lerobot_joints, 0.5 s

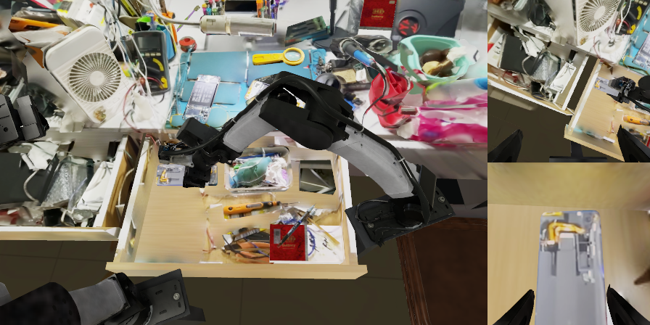R joints 51 145 88 2 -11 -16, 329 141 -106, 21 56 -80, 94 -35 0, 70. L joints 12 77 99 -83 6 11, 276 353 305, 49 1 -87, 1 -100 -1, 92. Camera -110 69 714, 45 -10 -89, -32 -94 -6
{"right_j1.pos": 50.5, "right_j2.pos": 145.2, "right_j3.pos": 87.6, "right_j4.pos": 2.3, "right_j5.pos": -10.9, "right_j6.pos": -15.8, "right_grip.pos": 76, "left_j1.pos": 11.7, "left_j2.pos": 76.9, "left_j3.pos": 98.6, "left_j4.pos": -83.5, "left_j5.pos": 5.8, "left_j6.pos": 10.5, "left_grip.pos": 100}

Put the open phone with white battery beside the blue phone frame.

{"right_j1.pos": 51.2, "right_j2.pos": 142.1, "right_j3.pos": 88.3, "right_j4.pos": -1.2, "right_j5.pos": -10.5, "right_j6.pos": -15.2, "right_grip.pos": 82, "left_j1.pos": 11.7, "left_j2.pos": 76.9, "left_j3.pos": 98.6, "left_j4.pos": -83.5, "left_j5.pos": 5.8, "left_j6.pos": 10.5, "left_grip.pos": 100}
